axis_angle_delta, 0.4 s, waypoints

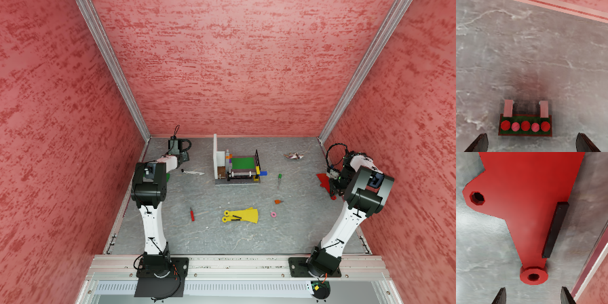R 317 -505 34, -18 -1 -98, 9 -100 0, 46. L 550 332 51, 68 19 -70, 27 -96 0, 71. Camera -126 56 892, 64 -1 -77, 0 -100 1

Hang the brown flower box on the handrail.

right position: -0.1 0.0 -0.7; rotation: -0.56 -0.30 0.77 0.2; gripper: 4.7
left position: 0.4 0.4 -0.9; rotation: 0.89 -0.18 0.42 0.5; gripper: 7.2
